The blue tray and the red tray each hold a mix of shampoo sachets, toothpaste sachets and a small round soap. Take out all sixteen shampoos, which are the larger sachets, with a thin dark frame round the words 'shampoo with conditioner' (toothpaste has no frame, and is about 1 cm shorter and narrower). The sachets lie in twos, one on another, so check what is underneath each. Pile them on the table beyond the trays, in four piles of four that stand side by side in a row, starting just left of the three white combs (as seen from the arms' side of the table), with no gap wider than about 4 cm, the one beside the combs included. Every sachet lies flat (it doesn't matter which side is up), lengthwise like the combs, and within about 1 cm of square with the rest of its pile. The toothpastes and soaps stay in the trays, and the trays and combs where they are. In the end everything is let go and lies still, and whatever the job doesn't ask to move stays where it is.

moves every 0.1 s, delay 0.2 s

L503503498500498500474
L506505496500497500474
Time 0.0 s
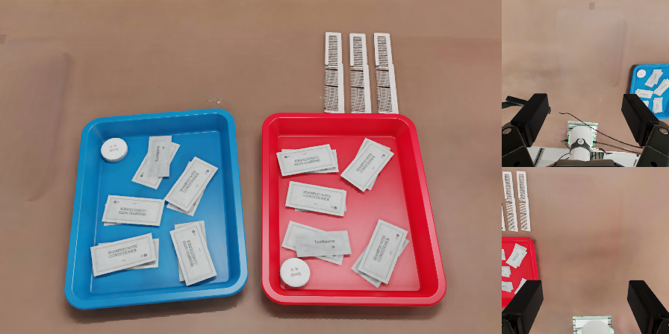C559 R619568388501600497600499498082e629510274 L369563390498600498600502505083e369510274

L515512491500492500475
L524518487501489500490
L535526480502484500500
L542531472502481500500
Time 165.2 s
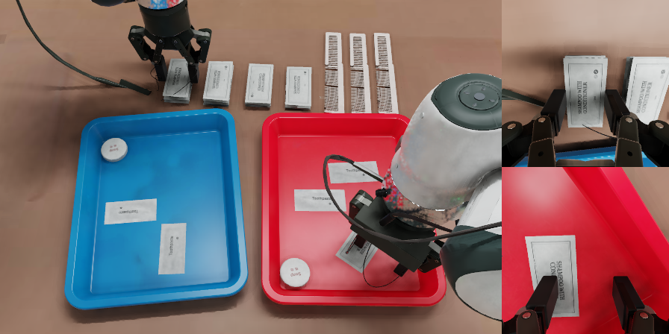C559 R548675314499600500578501437056e606515275 L465672401501600500600499491046e398550317

hold
hold
hold
hold
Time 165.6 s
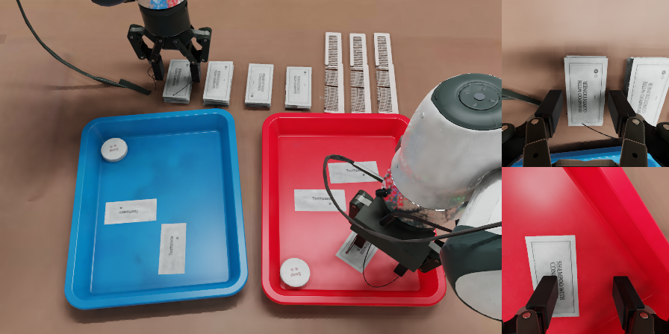C559 R548675314499600500578501437056e606515275 L465672401500600501600500491054e398550317

hold
hold
hold
hold
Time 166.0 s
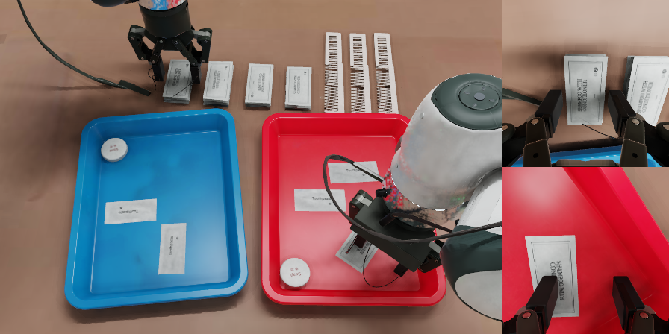C559 R548675314499600500578501437056e606515275 L465672401500600500600500492054e398550317

R501496499 L499495501
R501491499 L499490501
R500483500 L496479500500500500528
R500474500 L493470498500500500528
R494471506 L480460492500500499528
R488468512500498500500 L467454485500499499516
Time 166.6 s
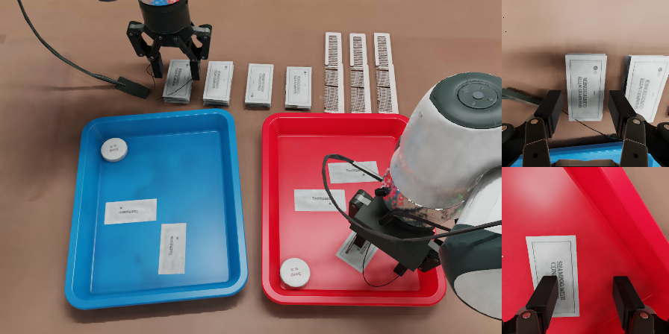C559 R548674314500600500578500437056e606515275 L465669401499600501600501492061e398548316

R485472514 L449452474499499498505
R485477514500497501500 L436452465498498498500
R491482508500497501500 L428458457497499497500
R496487503499497501500 L423464454497499497500
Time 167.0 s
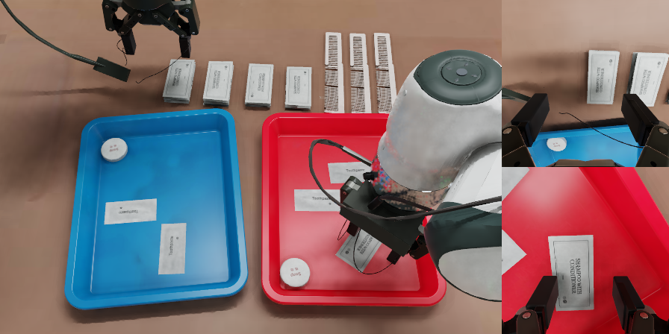C559 R544670318501600500578500437056e606514274 L456656401497600503600503494083e393539310

R500490500499497501500 L424477453498500496500
R501491499499497500500 L427488454499500496500
R501491499 L436496458500500496500
R501491499 L444501462500500496500
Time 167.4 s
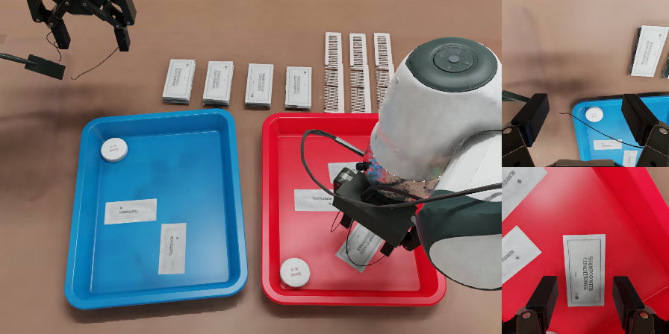C559 R542669320500600501578500437056e606514274 L433645392496600500600504497083e383523298

R500491500 L459501471501500495500
R500491499 L471501479501501495500
R500492498 L486500487501501496500
R500493497 L495500493501502496500
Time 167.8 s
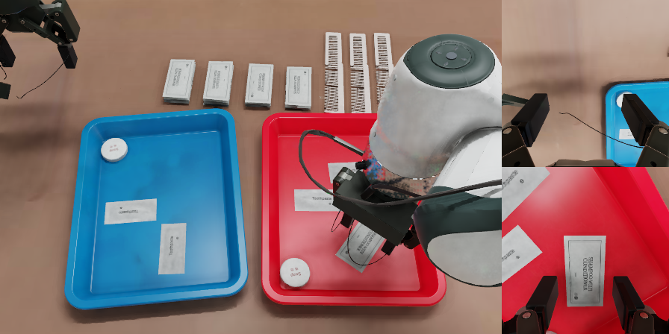C559 R542668320501600500579499439056e607514274 L415644382497600499600503499083e377516287

R501495497 L502500497501502496500
R502497498 L504500499501502496500
R503500498 L504500499501502496500
R503502498 L504500499501502496500
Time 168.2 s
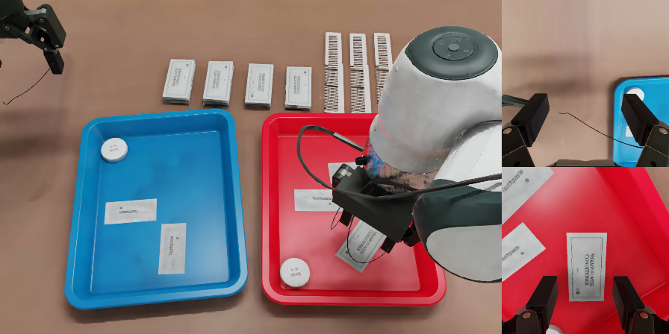C559 R542666320500600500579500439056e608514273 L412644380496600499600504499083e376514284

R503502498 L503500499501502496500
R502501499
hold
hold
